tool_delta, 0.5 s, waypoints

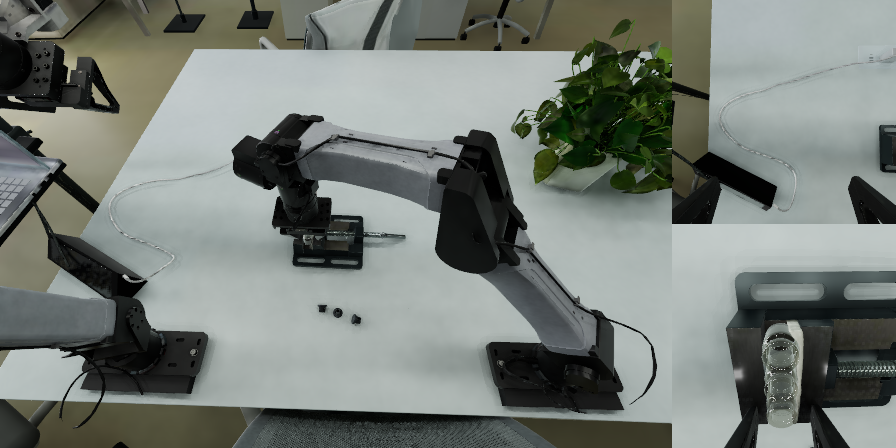R -65 502 312, 2 100 6, 100 -1 -7, 38. L -378 244 377, 1 87 48, 100 1 -4, 95. Camera 563, -1 83 56, 100 1 0

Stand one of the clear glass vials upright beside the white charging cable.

R501499500501501500472
